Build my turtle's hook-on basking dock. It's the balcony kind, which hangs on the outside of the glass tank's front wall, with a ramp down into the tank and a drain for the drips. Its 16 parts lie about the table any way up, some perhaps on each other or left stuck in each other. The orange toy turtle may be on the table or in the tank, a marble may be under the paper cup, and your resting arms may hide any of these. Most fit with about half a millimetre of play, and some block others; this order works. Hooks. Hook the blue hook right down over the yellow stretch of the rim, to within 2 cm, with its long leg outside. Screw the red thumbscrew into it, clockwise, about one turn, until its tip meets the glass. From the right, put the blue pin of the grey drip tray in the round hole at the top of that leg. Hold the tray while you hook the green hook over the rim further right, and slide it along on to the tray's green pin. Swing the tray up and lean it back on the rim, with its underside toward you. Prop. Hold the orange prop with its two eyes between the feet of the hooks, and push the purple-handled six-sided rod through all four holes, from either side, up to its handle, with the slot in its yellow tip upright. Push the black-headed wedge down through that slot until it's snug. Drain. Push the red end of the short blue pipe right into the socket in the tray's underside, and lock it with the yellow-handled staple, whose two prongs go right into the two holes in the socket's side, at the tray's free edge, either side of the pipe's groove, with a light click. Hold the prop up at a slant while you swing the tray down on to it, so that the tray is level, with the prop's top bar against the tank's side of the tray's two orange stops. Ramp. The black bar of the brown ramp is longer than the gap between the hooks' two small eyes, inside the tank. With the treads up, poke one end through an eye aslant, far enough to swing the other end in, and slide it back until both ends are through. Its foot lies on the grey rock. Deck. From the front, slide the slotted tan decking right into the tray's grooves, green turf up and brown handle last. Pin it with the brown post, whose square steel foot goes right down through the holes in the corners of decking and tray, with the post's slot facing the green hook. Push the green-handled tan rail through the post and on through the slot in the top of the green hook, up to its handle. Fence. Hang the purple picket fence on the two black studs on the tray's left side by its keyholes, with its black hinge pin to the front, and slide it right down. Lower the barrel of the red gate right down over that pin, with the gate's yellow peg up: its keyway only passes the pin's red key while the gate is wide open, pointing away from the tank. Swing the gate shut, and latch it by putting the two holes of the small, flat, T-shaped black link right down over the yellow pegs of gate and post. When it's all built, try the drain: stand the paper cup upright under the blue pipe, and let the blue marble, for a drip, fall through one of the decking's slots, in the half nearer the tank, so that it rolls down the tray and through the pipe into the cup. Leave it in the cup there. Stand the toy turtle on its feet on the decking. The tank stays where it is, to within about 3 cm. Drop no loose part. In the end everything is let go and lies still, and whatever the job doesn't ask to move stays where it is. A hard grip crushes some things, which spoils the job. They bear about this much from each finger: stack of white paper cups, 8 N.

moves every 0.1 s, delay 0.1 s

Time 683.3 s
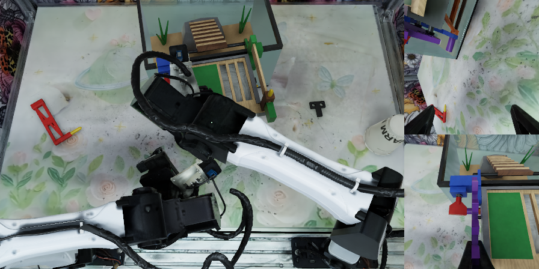C571 R486652321487571569599502517007 L477675288500567575548566441091

R500502506
R500503505
R500503505
R500503505
R500503504
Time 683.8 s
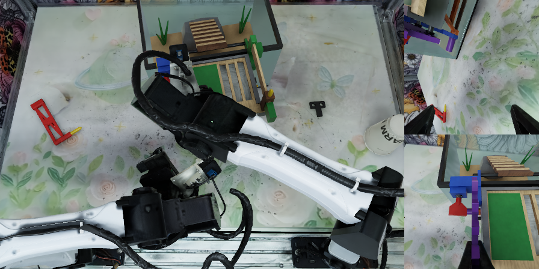C571 R486652322487571570599502517007 L477675288500567575548566441091

R500503504
R500503502
R500502502
R500502501
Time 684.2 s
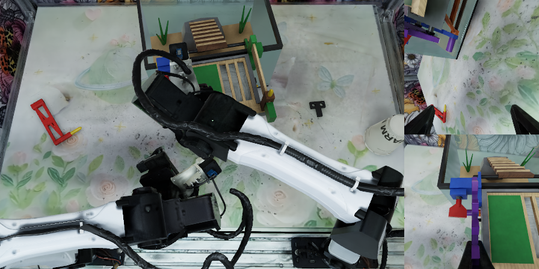C571 R486652322486570570598502518007 L478675288500567575548566441091

R500502501
R500502501
R500502501
R500502501
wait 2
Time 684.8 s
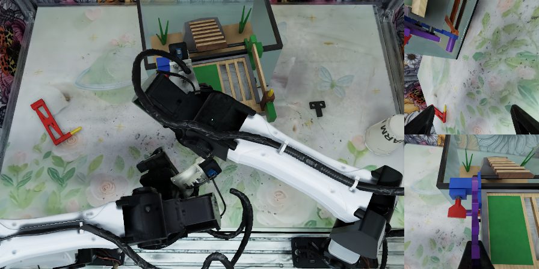C571 R486653323487571570598500518007 L478674288500567575548566441091

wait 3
R500500499500501500494
hold
R501501500
R502501501500501499494
R503501501
R504501501
R505501501
R506501501
R508501501
R509501501
R509501501
R509501501
R509501501
R509501501
R508501501
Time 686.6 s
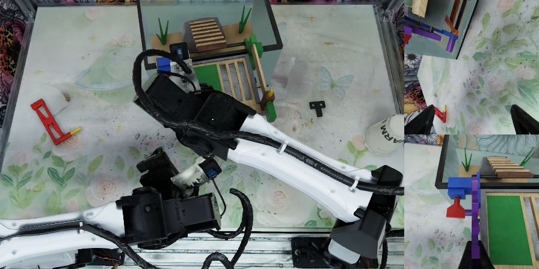C571 R486653323487570570598501518007 L478674288500567575548565441091

R507501501
R504501501
R503501500
R502501500
